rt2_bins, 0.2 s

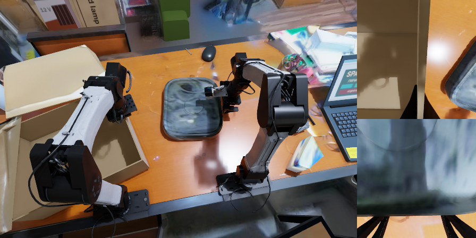R 337 -245 26, 5 20 -98, 99 -16 1, 95. L 306 173 115, 17 3 -99, 27 -96 1, 4. Camera -60 32 783, 42 -8 -90, -18 -98 0

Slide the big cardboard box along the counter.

0 135 147 128 127 128 137 0 130 128 128 124 126 127 157
